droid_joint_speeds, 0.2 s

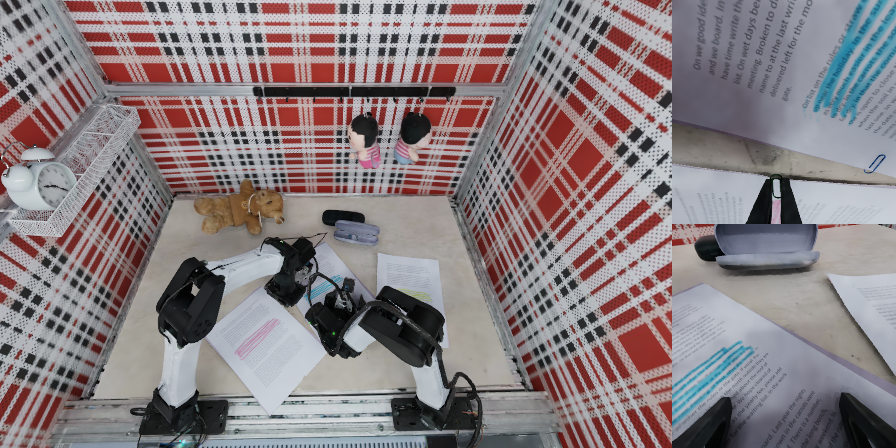R joints 54 113 38 25 58 47, 318 -108 13, 88 -23 -42, -26 -97 -1, 79. L joints -38 119 87 -62 0 -4, 290 79 28, -7 5 -100, -55 -83 0, 7. Camera -112 -52 899, 63 -2 -78, -2 -100 1

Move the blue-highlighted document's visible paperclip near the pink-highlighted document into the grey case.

[-0.01, -0.01, 0.01, -0.05, -0.02, 0.01, 0.15, -0.02, -0.06, 0.27, -0.08, -0.10, -0.07, 0.96]
